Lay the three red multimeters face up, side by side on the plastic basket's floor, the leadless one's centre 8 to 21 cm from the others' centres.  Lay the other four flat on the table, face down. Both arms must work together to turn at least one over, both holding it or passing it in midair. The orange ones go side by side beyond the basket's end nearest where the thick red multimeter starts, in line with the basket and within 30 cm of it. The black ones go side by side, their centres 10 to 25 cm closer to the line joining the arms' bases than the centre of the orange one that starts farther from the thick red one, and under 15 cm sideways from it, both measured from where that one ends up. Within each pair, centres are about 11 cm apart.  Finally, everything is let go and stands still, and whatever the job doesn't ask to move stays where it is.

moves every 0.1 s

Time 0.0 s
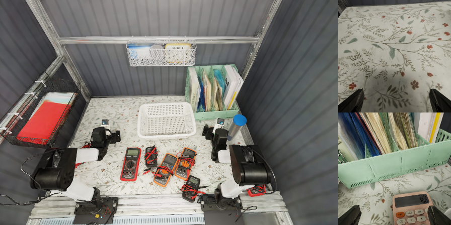C551 R567699381513535593598509483087 L405708378489555583599507508087

R497499487496501500500 L508497491497500501500
R495497474493502501500 L516495481494500501500
R494495463490503501500 L522491474492500501500
R496496460488504502500 L521490469492499502500
R502505458484505501500 L518497466489497502500
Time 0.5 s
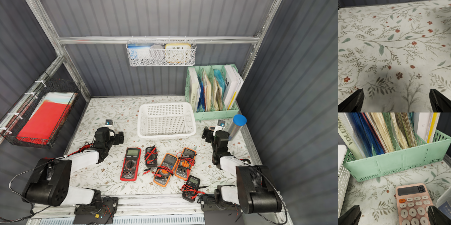C551 R565693372513538592598510482087 L414703372492558581600508504087

R506513456481506501500 L516502463487496503500
R512517454480505501500 L515503463486496503500
R517517454479505501500 L514499464487495503500
R521515454479504501500 L514494467488495503500
R523513456480503501500 L515491469489495504500
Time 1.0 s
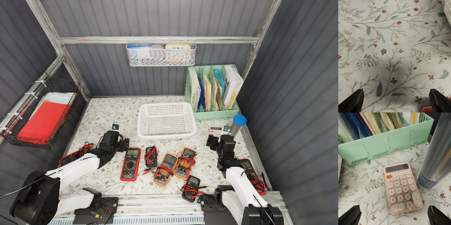C551 R571694356518554583596508474087 L424702359492570571599511500087

R521507459481501502500 L514490469490495504500
R520501463483499502500 L513491468490494504500
R519498465484497502500 L511491467490494504500
R518498465484496502500 L511490467490494504500
R516498465485494502500 L511489467490494505500
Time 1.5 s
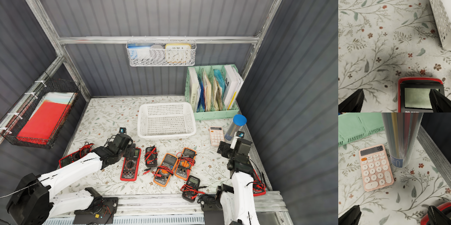C551 R583694342522568570594505465087 L435699348491578562599514497087

R515496466486493503500 L511489467491494505500
R515495467487493503500 L510490468491494505500
R514493469488492503500 L509494467490493506500
R514493471488491503500 L508494467489494507500
R513494471488491503500 L509493467490494507500
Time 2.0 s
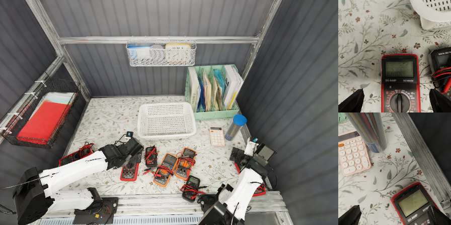C551 R595692329522579558592502462087 L445696336490585552599515495087

R512494474489491503500 L507494470491494507500
R509493477491491503500 L504496473492494506500
R506493482493491502500 L501498477493495506500
R500494489495492502500 L497499483495495505500
R498494491496493502500 L494503490497496504500
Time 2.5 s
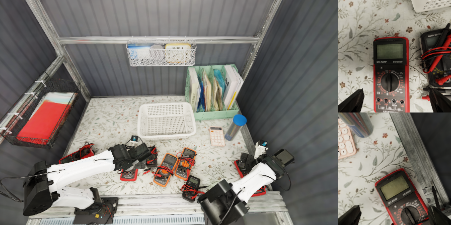C551 R602692321517586549594501465087 L450695328486588545598518496087

R499493492497495501500 L491506496498497503500
R502492492498496501500 L491508498498498503500
R502493493498497502500 L490511497498499504500
R502493494498497502500 L490512497498499504500
R501493495498497502500 L491512498499499504500
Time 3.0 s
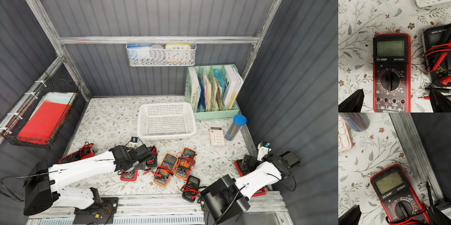C551 R604691318516588545594500466087 L449697327485589544598518497087

R501493494499497502500 L492511500499499503500
R500493495499497502500 L492510500499500503500
R498494497 L493508500499500503500
R496494500500497501500 L493505499499500504500
R495494500 L494504498499500504500
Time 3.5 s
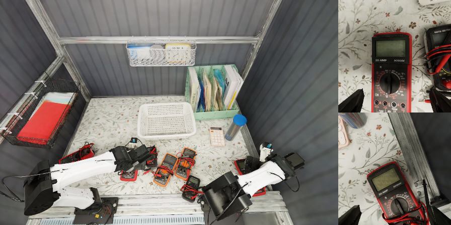C551 R606691316515589544594500467087 L449699328485589543598518498087

R495494500 L493504498499500504500
R495494500 L493503498499500504500
R496495501 L493503498499500504500
R497496501 L493503498499500504500
R498498501 L494502498499500503500
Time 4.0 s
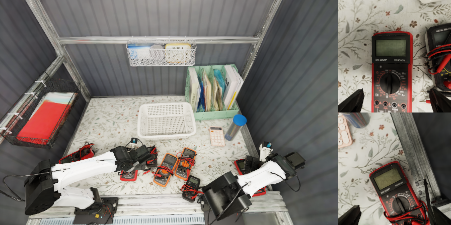C551 R605689316514589544595501468087 L448700327484589543598519497087

L495501499
L496500500
L497499500
L498499500
hold
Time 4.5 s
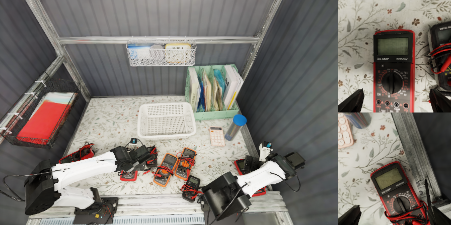C551 R605689316513589544595501469087 L447700327483589542598520497087

hold
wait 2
R499501496499495498500 L499508500501501500500
R497502491499489495500 L498516498
R494504488498485493500 L498523500
R491506487497481493500 L501524505
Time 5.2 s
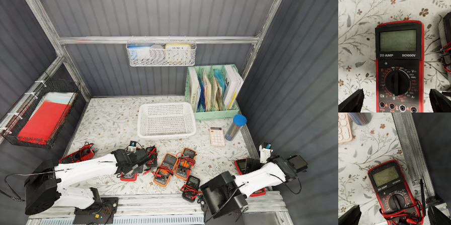C551 R605688314516588545597494476087 L444706325480589541597524496087

R487510487496479494500 L500522509502501497500
R485513486496478495500 L498521510502501496500
R484515486496478495500 L499516509502501496500
R483515487496478495500 L499514507501501497500
R484519489496478496500 L499512504
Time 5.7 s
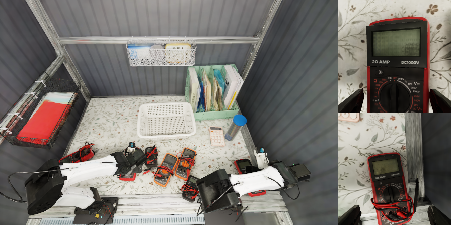C551 R604689310517587546598483497087 L442712328482588543598522497087

R485523491496480497500 L501509503
R487520494497485499500 L503507502
R491519497498490501500 L504505501
R495517500499494501500 L504504501
R496519501500497502500 L504504501
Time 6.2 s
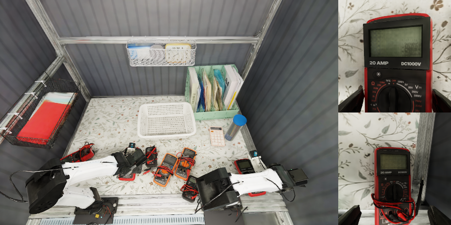C551 R602694307513588545597478514087 L441715328481589543597523496087

R496519501500498503500 L504504502
R497518502500499503500 L504504502
R498517502500499503500 L505504502
R498517502500500503500 L505504501
R497514501500500503500 L505503501
